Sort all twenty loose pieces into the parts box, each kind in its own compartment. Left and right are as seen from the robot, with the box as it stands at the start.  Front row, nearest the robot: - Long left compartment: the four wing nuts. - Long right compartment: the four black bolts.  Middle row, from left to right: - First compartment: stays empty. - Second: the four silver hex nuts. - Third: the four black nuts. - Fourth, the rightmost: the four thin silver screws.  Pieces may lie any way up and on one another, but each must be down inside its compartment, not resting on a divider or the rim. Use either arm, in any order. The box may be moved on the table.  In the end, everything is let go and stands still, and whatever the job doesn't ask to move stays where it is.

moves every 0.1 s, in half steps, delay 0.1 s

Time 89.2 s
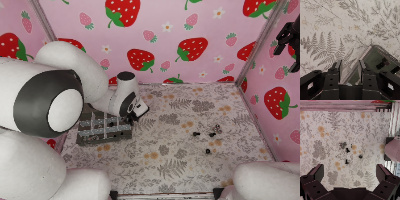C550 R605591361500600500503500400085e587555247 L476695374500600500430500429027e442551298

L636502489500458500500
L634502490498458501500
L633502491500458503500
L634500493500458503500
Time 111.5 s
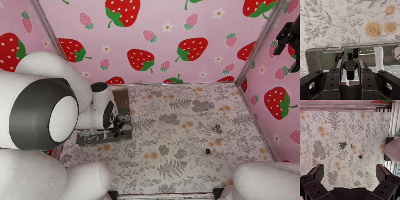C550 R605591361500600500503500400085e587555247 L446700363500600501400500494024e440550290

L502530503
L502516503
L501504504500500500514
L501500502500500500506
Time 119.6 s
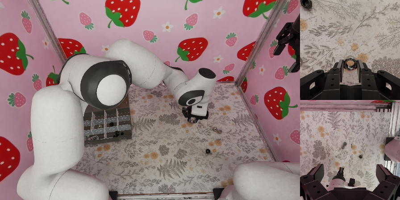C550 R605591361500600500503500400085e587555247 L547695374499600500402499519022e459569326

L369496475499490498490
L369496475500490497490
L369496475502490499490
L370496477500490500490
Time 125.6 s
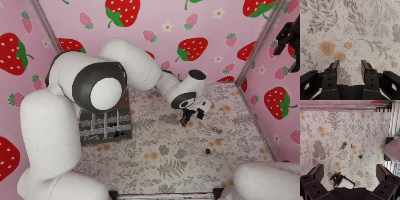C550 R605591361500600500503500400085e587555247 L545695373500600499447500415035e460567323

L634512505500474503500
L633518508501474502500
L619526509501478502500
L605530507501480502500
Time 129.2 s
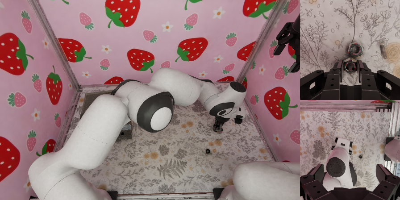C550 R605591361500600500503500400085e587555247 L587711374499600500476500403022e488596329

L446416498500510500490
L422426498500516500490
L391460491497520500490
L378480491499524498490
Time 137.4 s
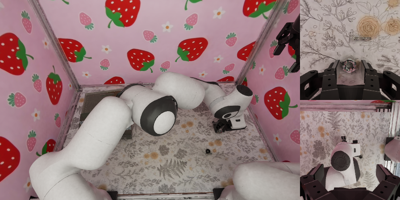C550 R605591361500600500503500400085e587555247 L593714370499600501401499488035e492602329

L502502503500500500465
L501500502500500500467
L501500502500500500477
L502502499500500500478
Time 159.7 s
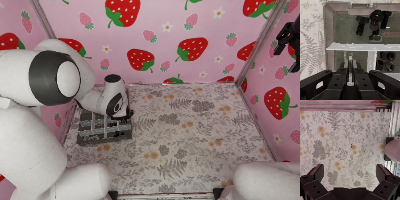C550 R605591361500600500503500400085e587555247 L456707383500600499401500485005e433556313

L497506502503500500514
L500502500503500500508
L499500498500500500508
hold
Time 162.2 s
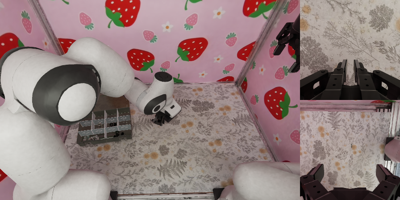C550 R605591361500600500503500400085e587555247 L512695371501600500431501428013e448556309

L631504482500456503500
L632504479501458502500
L630504481501458502500
L630504483501456502500
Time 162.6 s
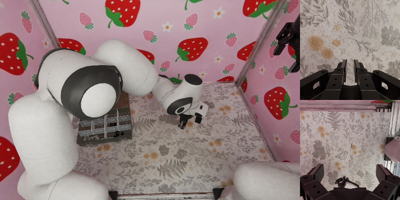C550 R605591361500600500503500400085e587555247 L540695366500600500458500409013e459563317

L631506482500456503500
L631514482500458503500
L631520482501458502500
L618528484501462502500
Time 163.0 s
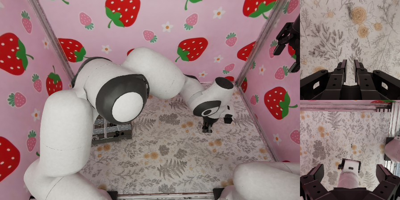C550 R605591361500600500503500400085e587555247 L568696360500600499490499401013e473573321

L604530490502466503500
L568522497502478503500
L544516499501486502500
L514506502500492500500
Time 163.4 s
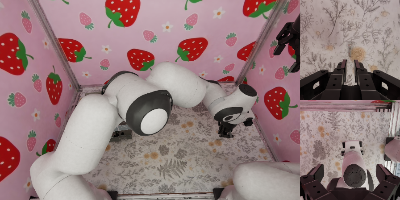C550 R605591361500600500503500400085e587555247 L587701357500600500510500401013e486584321

L504502505
hold
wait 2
L500518500501500502509
L500534500501500502509
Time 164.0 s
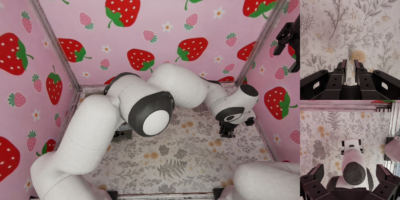C550 R605591361500600500503500400085e587555247 L588702357500600500512500401014e488586321

L503552500501500502506
L505558504
L504546505
L504534502
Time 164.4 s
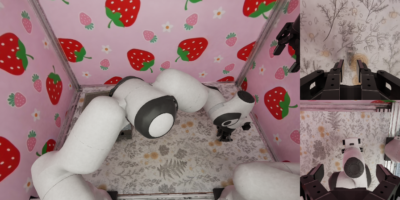C550 R605591361500600500503500400085e587555247 L587712357499600499512500401022e490591322

L504516502
L504510502
L502506503502500499479
L501504502502500499479
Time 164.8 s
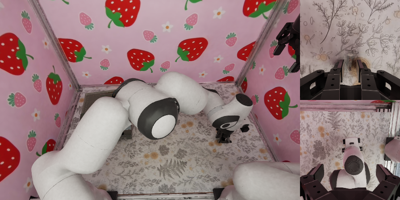C550 R605591361500600500503500400085e587555247 L588715357499600500512500401020e491593323

L501502502502500499481
L500502500500500500491
hold
hold
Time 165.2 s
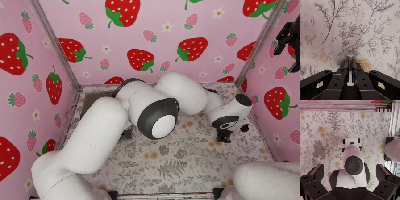C550 R605591361500600500503500400085e587555247 L588715358499600500512500401005e491592323

L499488498
L499476498
L491442502500502500496
L482418503500506500496
L446414508498516501496
L418426511498524501496
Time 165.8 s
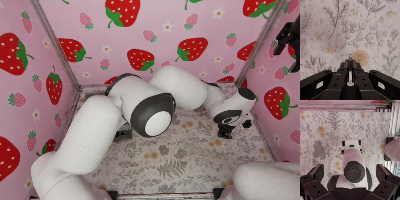C550 R605591361500600500503500400085e587555247 L585703358499600501508501400005e486585321

L386460518497534500496
L374480521499540498496
L366496520498542497496
L368498521498542497496
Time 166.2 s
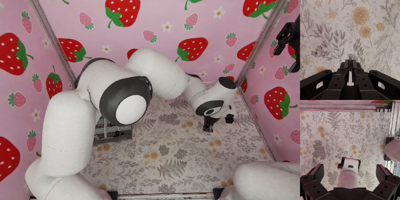C550 R605591361500600500503500400085e587555247 L562695363498600500481500402005e471571319

L368496521499542498496
L371496521499542498496
L370496519499542498496
L368496521499542498496
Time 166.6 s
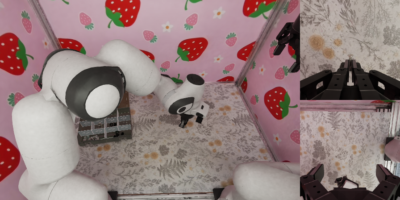C550 R605591361500600500503500400085e587555247 L534695368499600500451499413005e457561315

L370496522500542497496
L372496523500542497496
L371496521500542500496
L371496521500542500496
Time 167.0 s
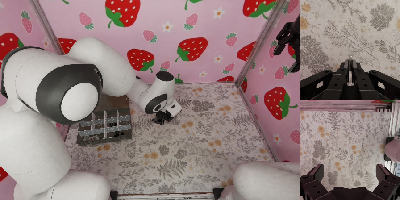C550 R605591361500600500503500400085e587555247 L506695373499600500426499433005e447555308

L372496523499542498496
L371498524500542497496
L371498524500542497496
L374498524502542499496
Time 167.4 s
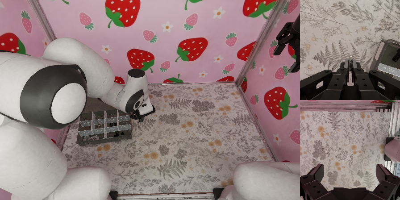C550 R605591361500600500503500400085e587555247 L478695378499600500408499460005e441552302

L393504520500536500496
L413510517500528500496
L451530511499518498496
L474544509500508500496
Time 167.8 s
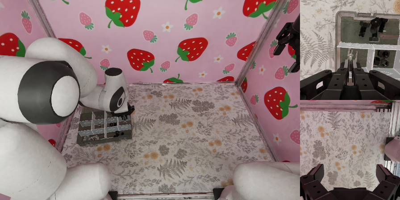C550 R605591361500600500503500400085e587555247 L457696382499600500401499483005e437552303

L496554505
L499550506
L501534504
L499520506
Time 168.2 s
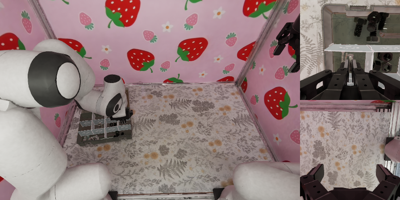C550 R605591361500600500503500400085e587555247 L455706382499600500401499485005e434556312

L499506506502500499514
L500500503502500499511
L501500502500500500510
hold
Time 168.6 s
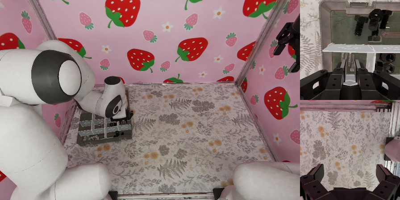C550 R605591361500600500503500400085e587555247 L455708382500600500401500485015e433557314

hold
hold
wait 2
L500492500
L500486500
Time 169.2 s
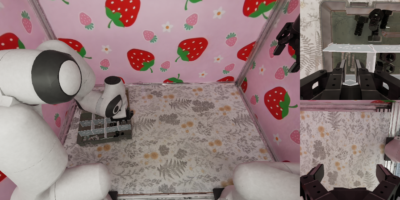C550 R605591361500600500503500400085e587555247 L455708382499600500401500485016e433556313

L500464500
L499448498
L485432496
L471428494
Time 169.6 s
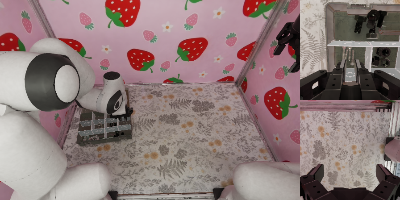C550 R605591361500600500503500400085e587555247 L455700383499600500401499485016e435554307

L438426497499502498540
L412428496499502498540
L399436498500500500540
L403446497500500500536
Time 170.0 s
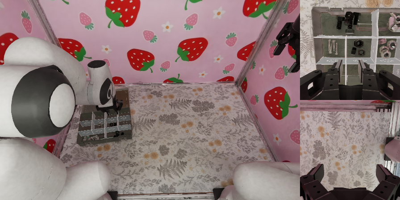C550 R605591361500600500503500400085e587555247 L440685383499600500401500485031e438550292

L438464497500502500527
L460476497499502498518
L489492498500500500509
L497496500
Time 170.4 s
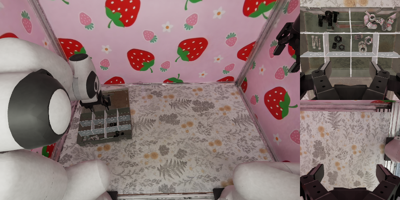C550 R605591361500600500503500400085e587555247 L428678383499600500401500486062e438549286

hold
hold
hold
hold
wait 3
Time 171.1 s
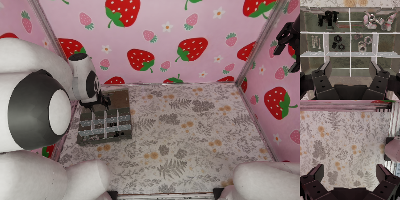C550 R605591361500600500503500400085e587555247 L428678383499600500401499486062e438549286

hold
hold
hold
hold
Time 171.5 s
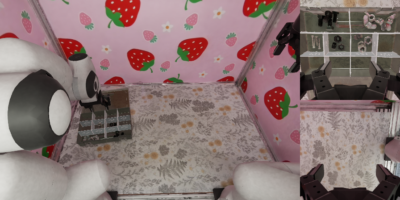C550 R605591361500600500503500400085e587555247 L428678383499600500401499486062e438549286

hold
hold
hold
hold
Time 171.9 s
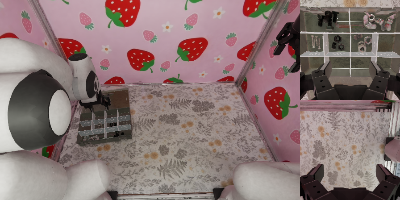C550 R605591361500600500503500400085e587555247 L428678383499600500401499485062e438549286

done
